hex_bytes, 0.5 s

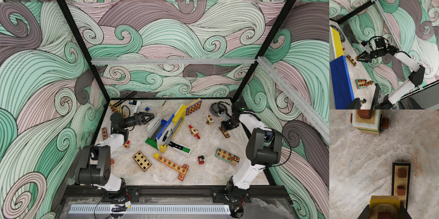R 410 794 501, -8 97 24, 93 -1 36, 30. L -78 590 452, 97 -8 25, 4 -88 -47, 53. Camera 876, -1 76 65, 100 1 0

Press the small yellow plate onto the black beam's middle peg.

7F98B28847F77F683AFFF800800800800800800715
